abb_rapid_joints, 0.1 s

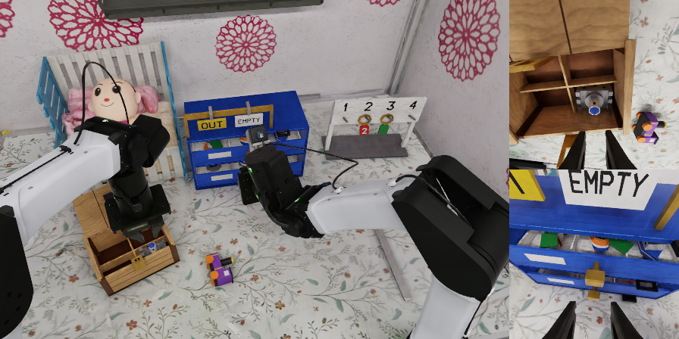R joints 36 100 51 18 26 13, 419 -96 118, 89 9 -45, 11 -99 2, 35. L joints -28 110 91 -72 1 -43, 309 130 102, -2 0 -100, 25 -97 -1, 21. Camera -119 2 745, 65 -12 -76, -18 -98 0
T_ROB_R: MoveAbsJ [35.5,99.8,50.6,18.3,26.1,13.1], vmax, fine, tool0;
T_ROB_R: g_MoveTo 35.4;
T_ROB_L: MoveAbsJ [-28.2,110.2,90.5,-72.1,1.3,-43.4], vmax, fine, tool0;
T_ROB_L: g_MoveTo 20.9;

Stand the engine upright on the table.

T_ROB_R: MoveAbsJ [33.6,94.1,42.7,23.0,13.1,5.5], vmax, fine, tool0;
T_ROB_R: g_MoveTo 36.4;
T_ROB_L: g_MoveTo 21.0;
